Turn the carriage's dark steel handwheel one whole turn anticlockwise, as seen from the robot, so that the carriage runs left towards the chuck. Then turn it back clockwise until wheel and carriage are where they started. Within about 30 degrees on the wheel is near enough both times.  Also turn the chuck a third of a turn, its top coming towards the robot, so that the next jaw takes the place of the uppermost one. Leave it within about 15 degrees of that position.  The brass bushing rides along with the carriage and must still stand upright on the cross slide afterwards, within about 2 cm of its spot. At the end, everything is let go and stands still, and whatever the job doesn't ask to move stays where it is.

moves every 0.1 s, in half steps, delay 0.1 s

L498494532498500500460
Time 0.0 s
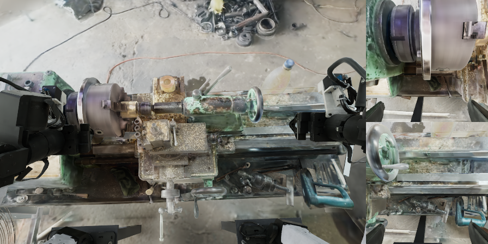C567 R580633307498589546600501503092 L429633300500587550600499502092

L498488564498500500460
L496484598498500500465
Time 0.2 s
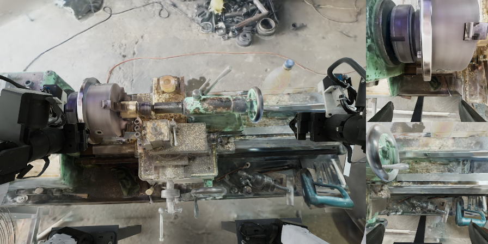C567 R580633307498589546600501503092 L428633307498588547600500504048

L497478606500504500483
L498482598500504500492
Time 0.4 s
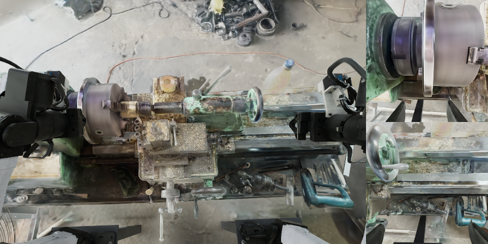C567 R580633307498589546600501503092 L428633314498589546600500505036

L498488590
L499500576502506498500
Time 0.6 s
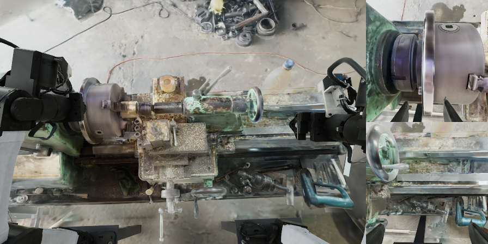C567 R580633307498589546600501503092 L427634322497589545600500505036

L498508564500506498500
L499508546
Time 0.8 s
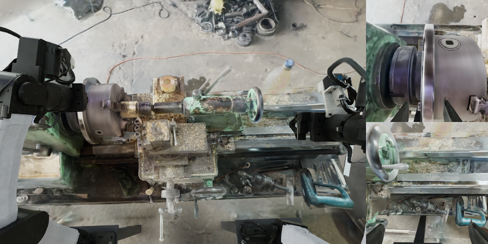C567 R580633307498589546600501503092 L427636327498590543600500505036

L500506532504506498500
L501494518506504498500
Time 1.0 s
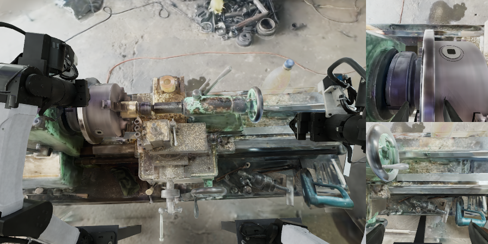C567 R580633307498589546600501503092 L427637329498591542600500504036

L499494512506504500500
L499496510
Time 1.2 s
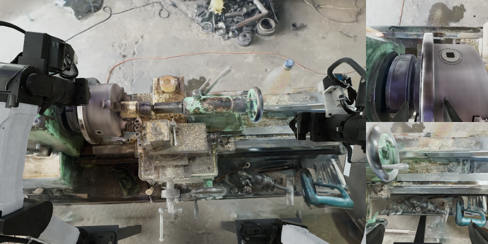C567 R580633307498589546600501503092 L427637330498590543600500504036

L499496508
L499496508
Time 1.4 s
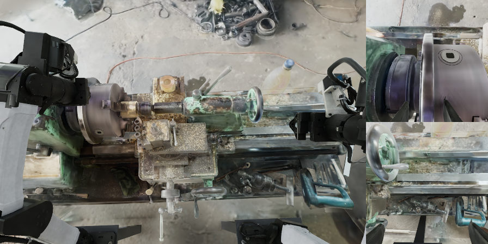C567 R580633307498589546600501503092 L427637330498590544600500504036

L499496508
L500498506
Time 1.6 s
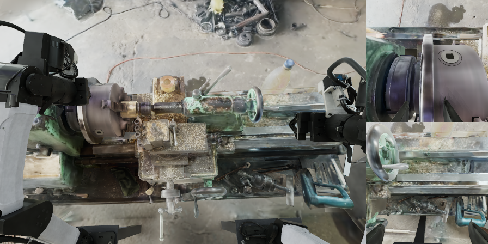C567 R580633307498589546600501503092 L427637330498590544600500504036

L500498504
hold
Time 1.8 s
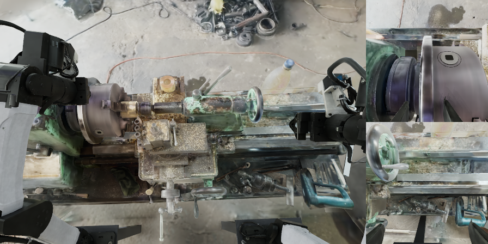C567 R580633307498589546600501503092 L427636331498589545600500503036

R494500500500498498500 L500500502500500498471
R490500501500494496500 L500500502500500498471
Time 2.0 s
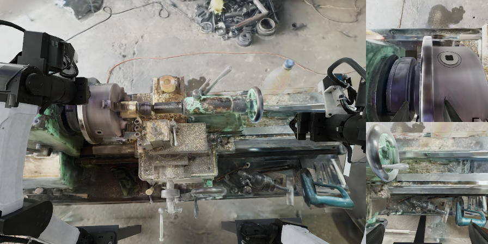C567 R580633307498589546600501503092 L427636331498589545600500503019

R476502502499486492500 L500500502500500498488
R464502504499478490500 L500500500500500500495
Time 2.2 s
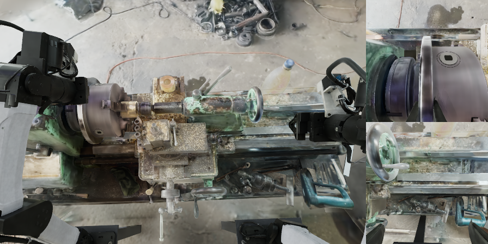C567 R579633307497589546600500505092 L427636331500589545600499503013

R450502503499470484494 L499500492510500501495
R442504500499464480494 L499498482522500501495
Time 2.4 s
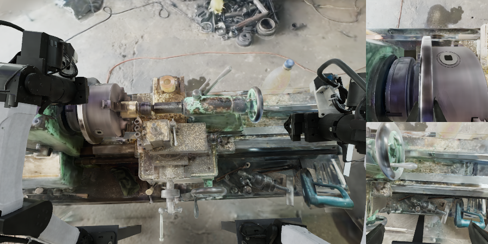C567 R574633307496589546599498512089 L427636331500589546600498503013

R430506498500456474494 L500502464540500505490
R426508495502452470500 L499504448550500505490
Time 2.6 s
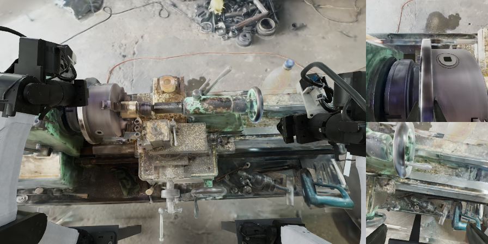C567 R566634307495590544596491528084 L427636329500580560600498502013

R418510491504446466494 L498510438556498506490
R415512489506444462495 L498514436556498506490
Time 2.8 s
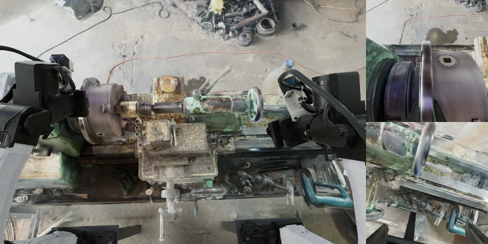C567 R560635306495590543591486539081 L428636326500571571600498502013

R409514480511438461493 L496520436556498508490
R407518476513436459495 L496524438556498506490
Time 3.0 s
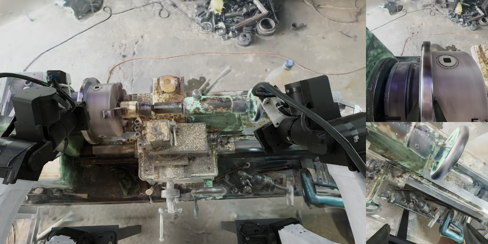C567 R551637304496590543580478555077 L428637322499556583600498502013

R406522464517432457494 L496530440556496506490
R407522456519430457500 L496536442556496506490
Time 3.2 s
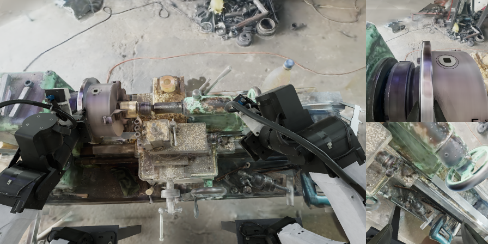C567 R541640301496590544565469569073 L428639319499539592600499502013

R409528444523428457494 L495540446556496506490
R412530438527428458500 L495544450556496506490
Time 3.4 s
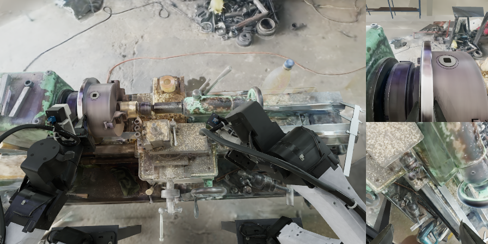C567 R532644295496589546544460581069 L428641315499521598600499502013

R421538427531426458495 L497542458544496505490
R427542421535426460500 L496536466532498504490
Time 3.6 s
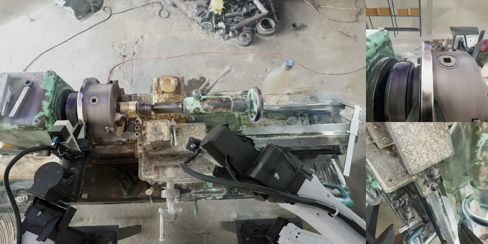C567 R523649288495587549520452586066 L428644313498504600600500502013

R441550416537426460500 L498522472516498503524
R449552413538426462500 L498514474504498504524
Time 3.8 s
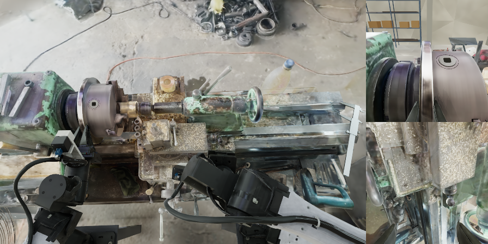C567 R516656279492584554495446584064 L428646311499498600600500501019

R466558412540428464500 L497492484488498501516
R478560412542428469500 L498478494474498500500
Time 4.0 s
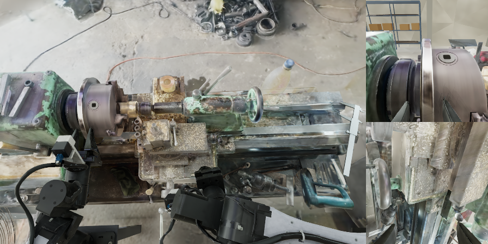C567 R512663270488580558471441575064 L428648309498502600600503502035

R495560420544432473500 L499432512460498493500
R505558426546434477500 L500394526453496487500
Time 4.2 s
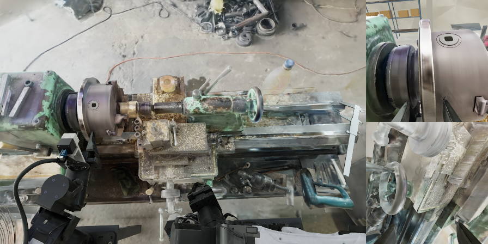C567 R512672259480575563446438557064 L427647309496524597600508502035

R514556439545438481500 L501394546445496482500
R521552449543442483500 L506408559441498480500
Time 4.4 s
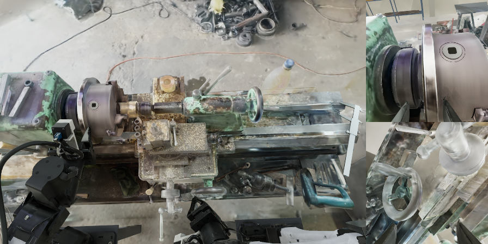C567 R513678254475571566436437544064 L426641312494539592600508503035

R526544462541448487500 L510430569439500480500
R526538470537452490500 L513440573439500480500
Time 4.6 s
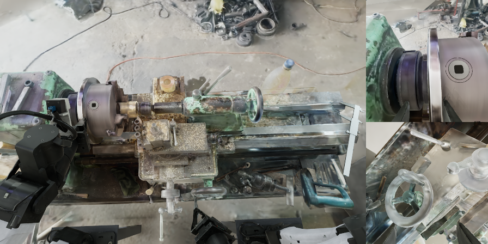C567 R517685249467565568425438523064 L425638318493564576600507503035

R523528481532460496500 L515458575439500482500
R521522487528466498500 L515466579441500482500
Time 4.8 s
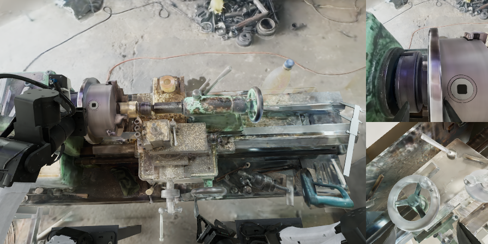C567 R519689248462562568422439512064 L425636323494576564600506502035

R512510495522476501500 L514486565457498485500
R506502496516482503500 L513500549473498486500
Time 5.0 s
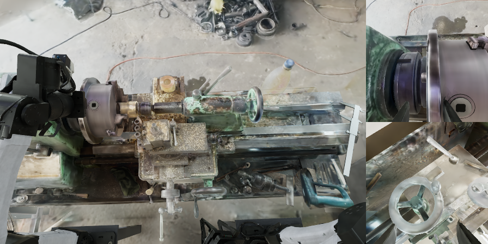C567 R521692247458559569420441501064 L426637330496588548600504502035

R498492498510490505500 L511496519489498489500
R494488498508494506500 L508494506497498492500
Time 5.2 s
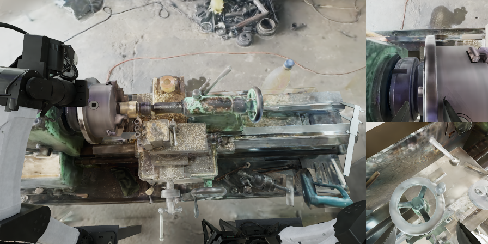C567 R522692247456558569419441499064 L426637331497589545600503502035

R492486499506496506500 L506494498500498494500
R492488499504496506500 L504494496
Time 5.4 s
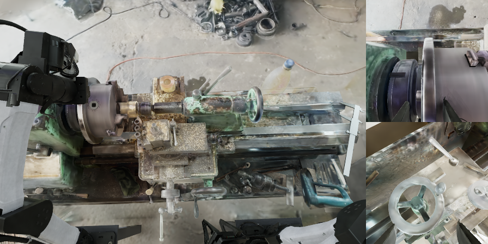C567 R522692247456557569420441498064 L427637332498589545600502501035

R494490500504498506500 L504494496
R494490500504498506500 L502494496
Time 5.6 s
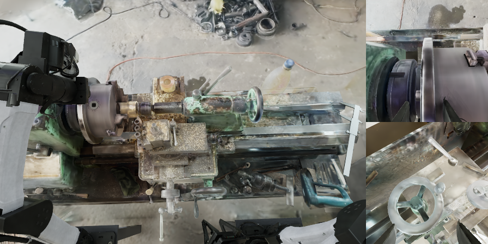C567 R521692247455557569420440498064 L427637332498589545600501501035

R496492500 L502494496
R496494500 L502494496
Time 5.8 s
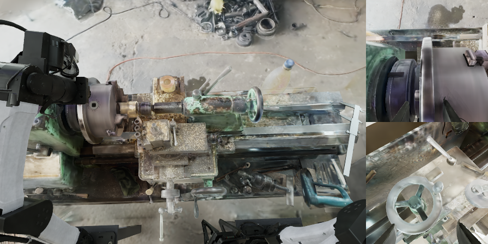C567 R521691247454555569421439496064 L427637331499590544600500502035

R498496500 L500494498
L500494498
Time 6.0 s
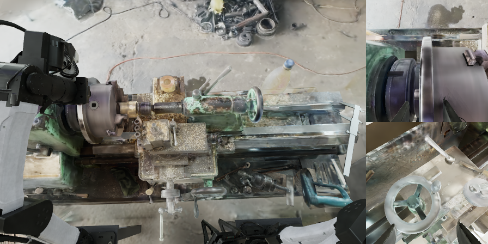C567 R521691247454555570421439496064 L427637331499590544600500502035

L500496498
hold
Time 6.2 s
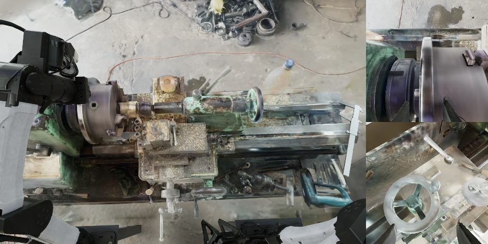C567 R521690247454555570421438496064 L427637331499589545600500503035

hold
R496504498500500502500 L500498500500500500472
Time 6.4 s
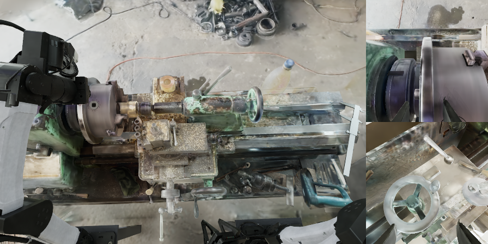C567 R521690247453555570421438496064 L427637331499589545600500503035

R492508495500500506500 L500500500500500500472
R488512497499500508500 L500498500500500500488
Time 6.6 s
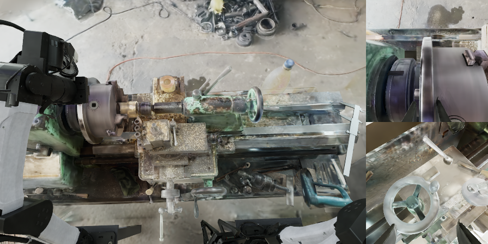C567 R520691247452554569423436496064 L427637331500590545600499502013

R488516499501500508500 L498500500500500500495
R486518499503500510500 L499498492510500501495
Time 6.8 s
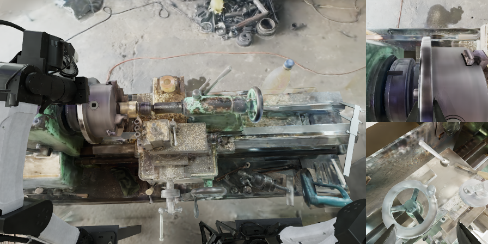C567 R518692246449553568426433497064 L427637331500590545600499502013

R484520501505500510500 L499496482522500501495
R484522501505502510500 L500500464540500503490
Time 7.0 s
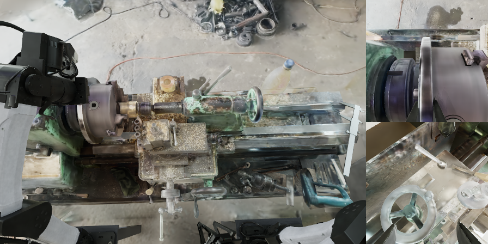C567 R516694245446550567431428498064 L427636330500586552600498502013

R484522501505502510500 L499502450552498503490
R482522501505502512500 L498508444558498506490
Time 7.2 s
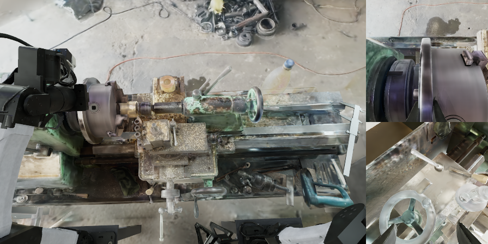C567 R513695245443547567434424498064 L428637327500576565600499502013

R482520501505500512500 L496512444558498506490
R486520507507500510500 L496518444558498506490
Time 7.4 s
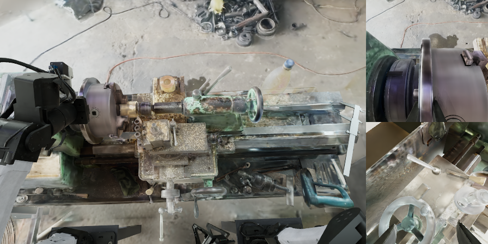C567 R511697244440544567440420499064 L428637323499562578600499502013

R487520511507502508500 L496520444558498506490
R491520517508502505500 L495526446558496506490
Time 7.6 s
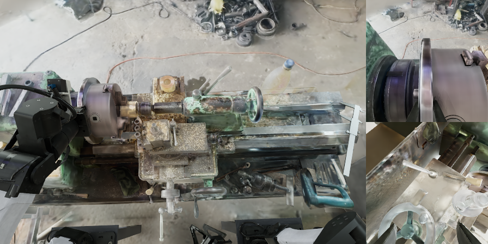C567 R509698243438542566443418498064 L428638320499551586600499502013

R493518522508502503500 L495530448558496506490
R498516528508502499500 L495536450558496506490
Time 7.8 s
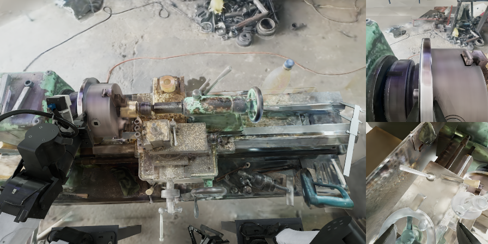C567 R508699244436539566447415499064 L428640317498534594600500502013

R500514532508502495500 L497538452558498506490
R504512534509502491500 L496536462548498505490
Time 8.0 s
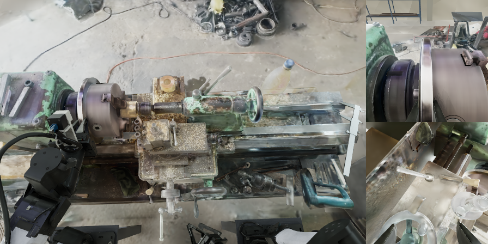C567 R507699245435537567450414499064 L428643314498516599600500502013

R506514534509502489500 L496530468536498504490
R504514532505500488500 L496518474520498503524
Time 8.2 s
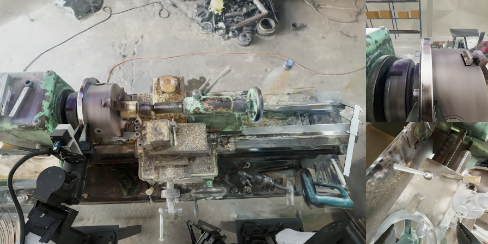C567 R507699249436535568450413498064 L428645312498503600600500502016

R504516530503498486500 L498508476510498503524
R502516528503498486500 L498494466488498503516
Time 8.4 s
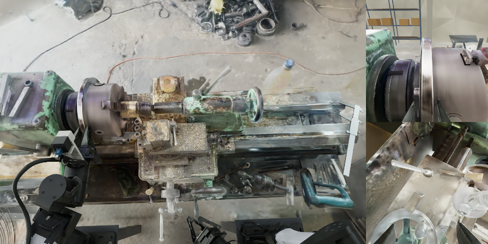C567 R508699251437535569449414498064 L428643310498499600600499502035

R500514524501496488500 L499492458466498504500
R501512522501496490500 L499456460458498497500
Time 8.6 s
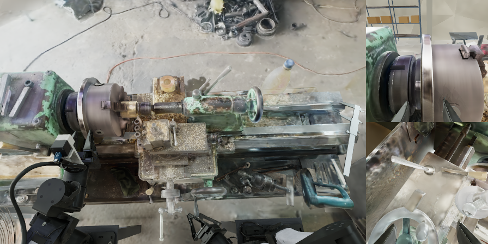C567 R508699253437535569449414497064 L428649306499516599600505501035

R501514522501496490500 L498412470463494490500
R499514518501496490480 L499418486473494488500
